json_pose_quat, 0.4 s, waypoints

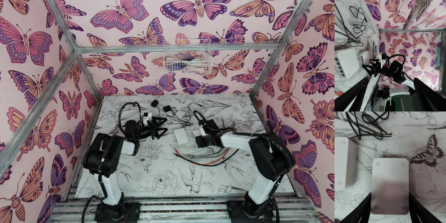R 362 -143 19, 46 14 -88, 30 -95 0, 67. L 374 80 171, 38 -92 0, -1 0 100, 92. Camera -116 68 886, 63 0 -77, -2 -100 -1
{"right": {"position": [0.362, -0.143, 0.019], "rotation": [0.037, -0.958, -0.145, -0.246], "gripper": 0.067}, "left": {"position": [0.374, 0.080, 0.171], "rotation": [0.695, 0.692, 0.136, 0.140], "gripper": 0.092}}

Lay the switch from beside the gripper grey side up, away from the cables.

{"right": {"position": [0.351, -0.145, 0.053], "rotation": [0.041, -0.965, -0.133, -0.220], "gripper": 0.026}, "left": {"position": [0.380, 0.077, 0.160], "rotation": [0.691, 0.700, 0.134, 0.115], "gripper": 0.093}}
